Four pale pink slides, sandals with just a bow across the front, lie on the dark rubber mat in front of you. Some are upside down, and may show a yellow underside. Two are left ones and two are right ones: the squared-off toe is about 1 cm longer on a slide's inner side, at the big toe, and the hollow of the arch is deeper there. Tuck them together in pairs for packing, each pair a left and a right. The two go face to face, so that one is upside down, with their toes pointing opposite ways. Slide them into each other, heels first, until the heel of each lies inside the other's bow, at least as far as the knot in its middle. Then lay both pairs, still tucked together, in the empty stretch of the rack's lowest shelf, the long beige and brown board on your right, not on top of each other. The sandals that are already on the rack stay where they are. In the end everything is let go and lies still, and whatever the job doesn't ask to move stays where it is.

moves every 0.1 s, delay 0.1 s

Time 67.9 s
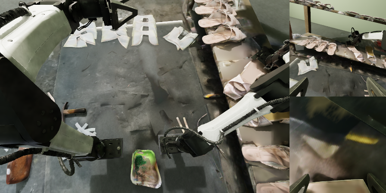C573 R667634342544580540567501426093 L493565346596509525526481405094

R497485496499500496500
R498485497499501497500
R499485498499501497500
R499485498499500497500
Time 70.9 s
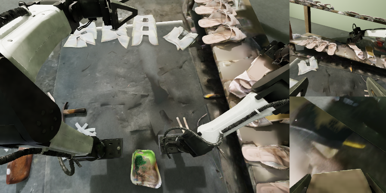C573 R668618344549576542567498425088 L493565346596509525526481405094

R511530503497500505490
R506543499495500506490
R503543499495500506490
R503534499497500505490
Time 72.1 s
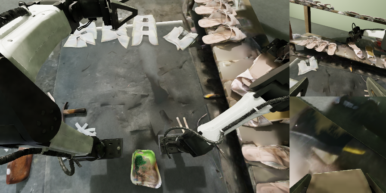C573 R669621345548578541567497426088 L493565346596509525526481405094

R504532499499501503490
R504526500
R503517500
R503507499
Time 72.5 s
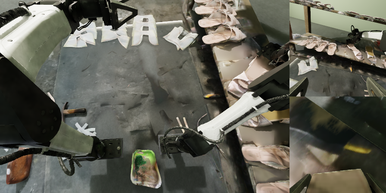C573 R670630345546580539567497426088 L493565346596509525526481405094

R502500499
R502499500
hold
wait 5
R500500501500500500514
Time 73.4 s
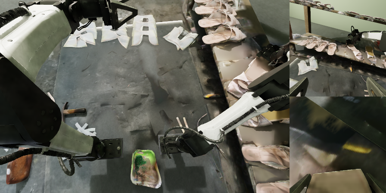C573 R670630344547579539567498425088 L493565346596509525526481405094

R500500501500500500508
R500500500500500500507
hold
R498501499
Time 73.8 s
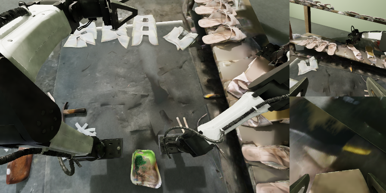C573 R671629345547579540567498425093 L493565346596509525526481405094

R498502499
R502498502501500499500
R506493505503500497500
R514479512507500491500
R522466519512500486500
R526451525516500480500
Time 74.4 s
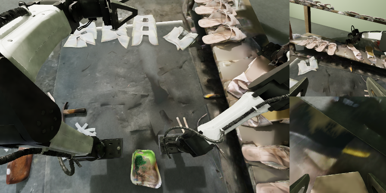C573 R673627347551575543566497425093 L493565346596509525526481405094

R528440528519500476500
R518433524517502475500
R507429519514504476500
R484439506506506482500
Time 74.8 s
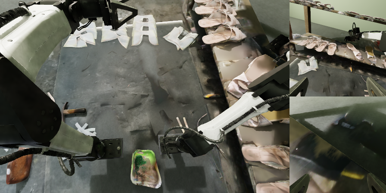C573 R680618352563558551565496424093 L493565346596509525526481405094

R465437500501507485500
R448437494496507488500
R442441490492507489500
R434454481488506493500
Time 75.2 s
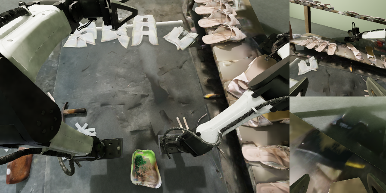C573 R666613352568558545562487423093 L493565346596509525526481405094

R428468472484504497500
R420478463480501501500
R415482458478498502500
R412482454477495504500
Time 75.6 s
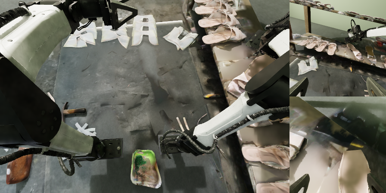C573 R645609347567564537563476426093 L493565346596509525526481405094

R411484452477493504500
R419485450478492505500
R426487448478491505500
R439489449480492505500
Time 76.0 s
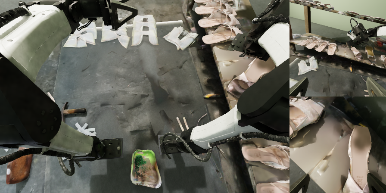C573 R615605336558576530573467441093 L493565346596509525526481405094

R447490450481493504500
R460493458484495503500
R469495464486496501500
R481496472490498500500
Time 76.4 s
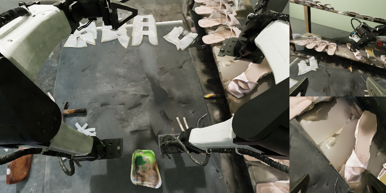C573 R603604329552582525579464450093 L493565346596509525526481405094

R488495476492499499500
R493492480495500498500
R494490482496500497500
R495490483496500497500
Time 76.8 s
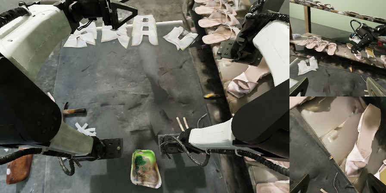C573 R601605327551583522580464452093 L493565346596509525526481405094

R495490484497500497500
R496491486497500498500
R497494491
R499499495
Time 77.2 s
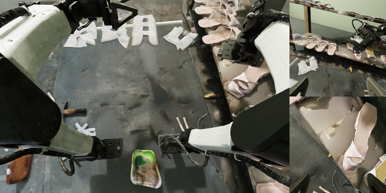C573 R600602323552583520579461453093 L493565346596509525526481405094

R499502499
hold
hold
hold
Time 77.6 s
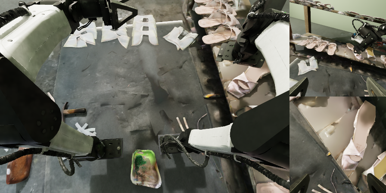C573 R600602322553583519579460453093 L493565346596509525526481405094

hold
hold
hold
hold
